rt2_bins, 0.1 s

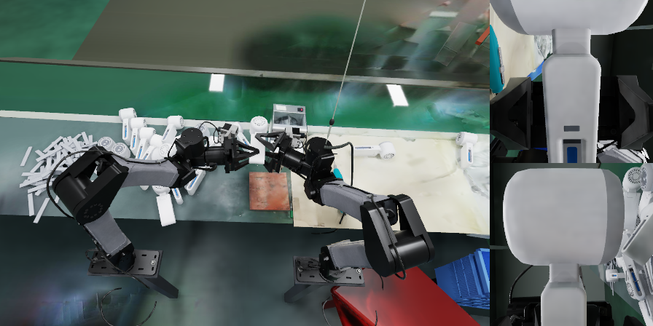R 306 -81 219, 46 88 -3, -5 -1 -100, 76. L 271 -68 221, 12 -99 -1, 2 -1 100, 21. Camera -173 -40 851, 55 0 -84, 4 -100 2

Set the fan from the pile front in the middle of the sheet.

0 128 130 128 128 128 128 45 128 128 128 128 128 128 255
